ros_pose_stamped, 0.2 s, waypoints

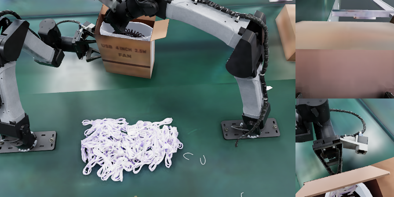R 313 80 261, 36 67 -65, 89 -46 2, 0. L 324 132 111, -19 -98 0, 2 -1 100, 85. Camera -235 -30 809, 43 -1 -90, -6 -100 -2
right_pose: {position: {x: 0.3131, y: 0.0800, z: 0.2605}, orientation: {x: -0.774, y: -0.478, z: -0.360, w: 0.208}}
right_gripper: {position: 0.0000}
left_pose: {position: {x: 0.3239, y: 0.1322, z: 0.1113}, orientation: {x: 0.706, y: -0.061, z: -0.073, w: 0.702}}
left_gripper: {position: 0.0848}

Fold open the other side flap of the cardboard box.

right_pose: {position: {x: 0.3134, y: 0.0933, z: 0.2713}, orientation: {x: -0.778, y: -0.469, z: -0.357, w: 0.217}}
left_pose: {position: {x: 0.3236, y: 0.1319, z: 0.1113}, orientation: {x: 0.706, y: -0.061, z: -0.073, w: 0.702}}
left_gripper: {position: 0.0858}
